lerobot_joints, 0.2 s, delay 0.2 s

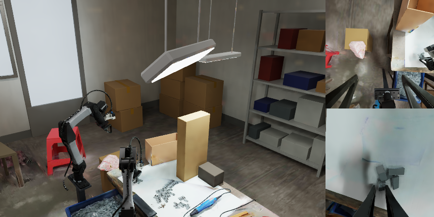R joints 52 122 89 -47 2 32, 280 30 18, 14 11 -98, 33 -94 -6, 22. L joints 12 77 97 -83 6 12, 276 354 296, 46 0 -89, -2 -100 -1, 93. Camera -526 -1172 1089, 62 70 -35, 75 -67 0
{"right_j1.pos": 51.6, "right_j2.pos": 122.0, "right_j3.pos": 88.9, "right_j4.pos": -47.0, "right_j5.pos": 2.5, "right_j6.pos": 32.0, "right_grip.pos": 24, "left_j1.pos": 12.4, "left_j2.pos": 77.1, "left_j3.pos": 97.2, "left_j4.pos": -83.4, "left_j5.pos": 5.7, "left_j6.pos": 12.3, "left_grip.pos": 100}

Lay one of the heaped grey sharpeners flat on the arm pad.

{"right_j1.pos": 51.6, "right_j2.pos": 122.0, "right_j3.pos": 88.5, "right_j4.pos": -46.9, "right_j5.pos": 2.3, "right_j6.pos": 31.9, "right_grip.pos": 22, "left_j1.pos": 12.4, "left_j2.pos": 77.1, "left_j3.pos": 97.2, "left_j4.pos": -83.4, "left_j5.pos": 5.7, "left_j6.pos": 12.3, "left_grip.pos": 100}
